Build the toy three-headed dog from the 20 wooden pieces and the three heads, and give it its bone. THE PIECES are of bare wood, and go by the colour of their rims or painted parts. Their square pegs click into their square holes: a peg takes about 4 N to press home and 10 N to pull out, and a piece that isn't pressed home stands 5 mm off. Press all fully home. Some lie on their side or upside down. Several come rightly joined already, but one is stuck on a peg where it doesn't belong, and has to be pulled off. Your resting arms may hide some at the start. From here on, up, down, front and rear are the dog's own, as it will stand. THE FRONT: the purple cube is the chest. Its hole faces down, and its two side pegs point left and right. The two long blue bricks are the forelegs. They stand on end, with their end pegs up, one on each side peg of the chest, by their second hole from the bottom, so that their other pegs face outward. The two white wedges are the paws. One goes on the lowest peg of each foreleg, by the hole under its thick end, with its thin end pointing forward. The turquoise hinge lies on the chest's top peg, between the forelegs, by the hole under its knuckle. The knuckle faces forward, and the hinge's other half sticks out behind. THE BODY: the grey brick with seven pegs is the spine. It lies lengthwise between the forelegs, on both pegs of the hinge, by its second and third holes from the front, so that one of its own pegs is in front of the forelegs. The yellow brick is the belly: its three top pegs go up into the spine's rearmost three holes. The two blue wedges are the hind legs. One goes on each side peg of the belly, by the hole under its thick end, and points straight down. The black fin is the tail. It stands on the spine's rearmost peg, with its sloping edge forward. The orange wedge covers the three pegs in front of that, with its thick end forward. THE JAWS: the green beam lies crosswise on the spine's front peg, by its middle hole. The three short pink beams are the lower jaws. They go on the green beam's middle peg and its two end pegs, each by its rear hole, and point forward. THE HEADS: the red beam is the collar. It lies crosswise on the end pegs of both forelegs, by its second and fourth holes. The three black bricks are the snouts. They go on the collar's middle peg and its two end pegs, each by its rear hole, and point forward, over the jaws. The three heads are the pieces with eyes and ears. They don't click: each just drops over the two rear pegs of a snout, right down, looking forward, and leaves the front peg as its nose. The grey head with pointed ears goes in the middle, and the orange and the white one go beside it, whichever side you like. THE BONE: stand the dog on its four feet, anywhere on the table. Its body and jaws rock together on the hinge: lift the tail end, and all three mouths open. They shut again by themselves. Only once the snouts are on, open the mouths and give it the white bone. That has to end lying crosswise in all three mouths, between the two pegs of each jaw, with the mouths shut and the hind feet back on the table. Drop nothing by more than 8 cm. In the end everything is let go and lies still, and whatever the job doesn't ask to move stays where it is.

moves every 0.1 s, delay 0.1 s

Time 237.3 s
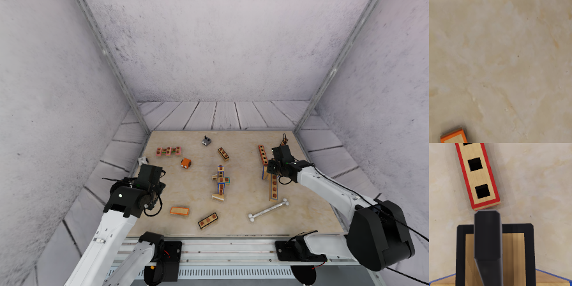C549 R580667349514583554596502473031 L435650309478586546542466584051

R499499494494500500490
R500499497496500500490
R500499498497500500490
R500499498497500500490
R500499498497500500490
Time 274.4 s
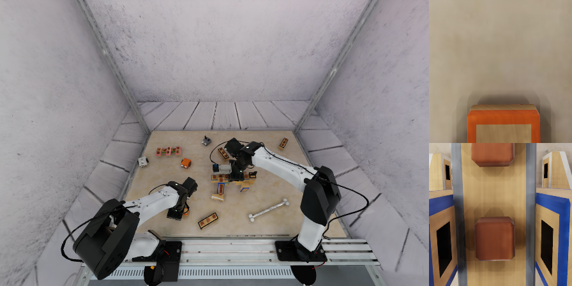C549 R518668333472596502499498600031 L450694301474596504516500599056

R501502500
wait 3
R505515497498500497490
R509530494496500494490
R510530493496500494490
R514542490494500491490
R518555487492500488490
R518555488492500488490
R520560487491500487490
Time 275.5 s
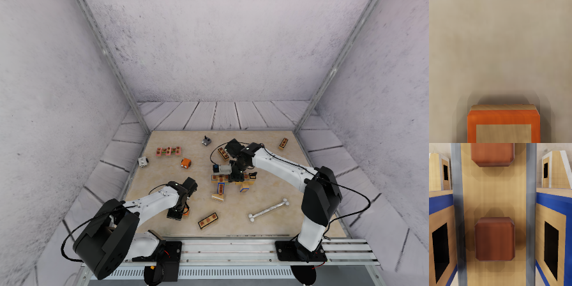C549 R518668333471596503500497600031 L450694301474596504516500599056

R522564485490500485490
R522564485490500485490
R522564485490500485490
R517545489492499489490
R511527493494499492490
R505509496497499495490
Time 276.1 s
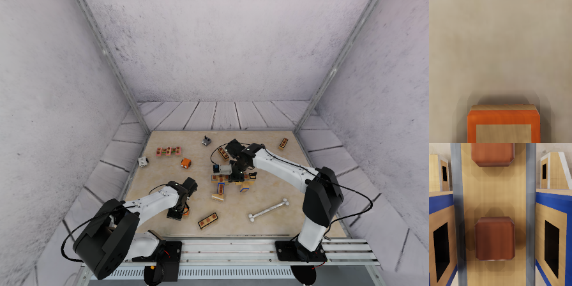C549 R518668333471596504500496600031 L450694301474596504516500599056

R500492500499499499490
R502499498498499498490
R502499499
hold
hold
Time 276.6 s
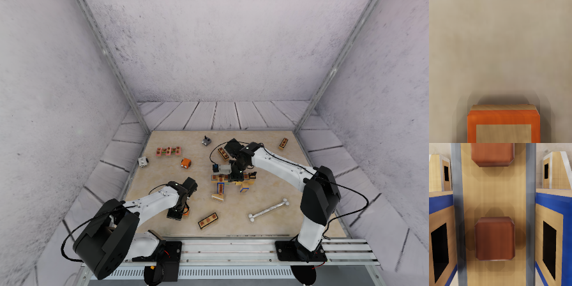C549 R517668333472596502500498600031 L450694301474596504516500599057

hold
hold
hold
hold
hold
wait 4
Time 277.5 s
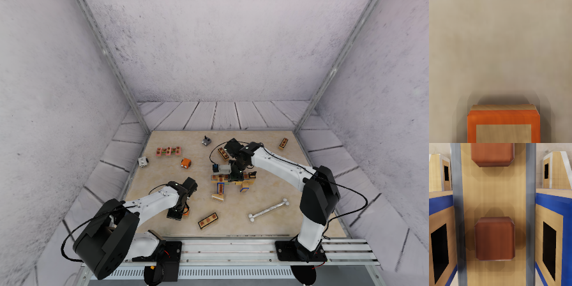C549 R517668333472596501499498600031 L450694301474596504516500599057

R501499499500500499527 L501500500500500500460
R501499499500500499527 L501500500500500500460
R501499499500500500524 L500500500500500500463
R495493500500500504500 L500500500500500500470
R493490501501501506500 L501500500500500500470
